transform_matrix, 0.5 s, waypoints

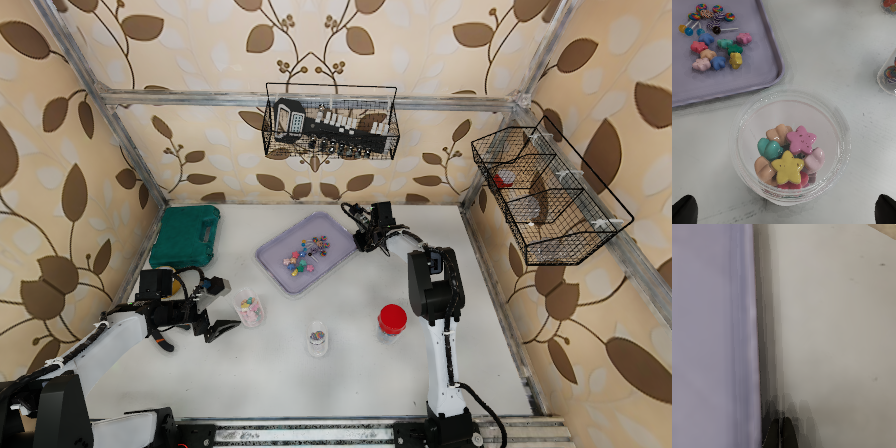R 581 -151 14, 54 40 -74, 61 -80 1, 0. L 279 202 106, 36 -74 -58, -90 -44 0, 97. Camera -61 -50 850, 64 -3 -77, -1 -100 2
right matrix: 0.587 0.606 0.537 0.581 0.456 -0.795 0.399 -0.151 0.669 0.011 -0.743 0.014; gripper: 0.000
left matrix: 0.251 -0.900 0.357 0.279 -0.518 -0.437 -0.736 0.202 0.818 0.000 -0.576 0.106; gripper: 0.097

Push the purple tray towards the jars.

right matrix: 0.598 0.619 0.509 0.549 0.465 -0.785 0.408 -0.131 0.653 -0.007 -0.758 0.020
left matrix: 0.258 -0.904 0.342 0.293 -0.519 -0.428 -0.740 0.170 0.815 0.013 -0.579 0.075; gripper: 0.098
